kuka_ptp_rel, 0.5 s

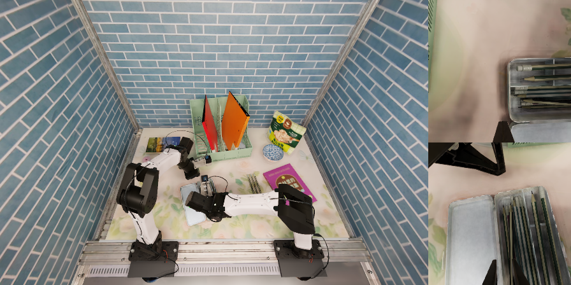R joints 74 112 75 -26 32 55, 211 102 80, 61 22 -76, 21 -97 -11, 15. L joints -17 104 71 -46 21 51, 331 135 71, 6 -40 -92, -95 -31 7, 0. Camera -123 64 885, 64 -2 -77, -1 -100 1

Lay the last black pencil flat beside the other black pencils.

R: PTP_REL {A1 -0.03, A2 0.07, A3 0.03, A4 0.11, A5 -0.04, A6 -0.06}
R: GRIP(14.3)
L: PTP_REL {A1 -0.01, A2 0.13, A3 0.09, A4 -0.07, A5 -0.07, A6 0.13}
